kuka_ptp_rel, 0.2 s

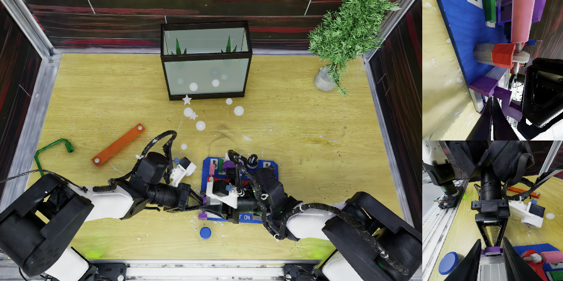R joints 41 94 20 50 -41 -14, 185 3 82, 9 94 -33, 99 -11 -5, 35. L joints -36 100 29 21 50 -46, 185 13 36, -11 -86 -49, -8 -49 87, 0. Camera 4 -5 857, 42 -1 -91, 0 -100 1

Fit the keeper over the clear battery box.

R: PTP_REL {A1 -0.18, A2 -1.03, A3 -0.22, A4 -1.06, A5 0.45, A6 -0.12}
R: GRIP(36.1)
L: PTP_REL {A1 -0.16, A2 -0.09, A3 0.06, A4 0.15, A5 -0.12, A6 -0.01}
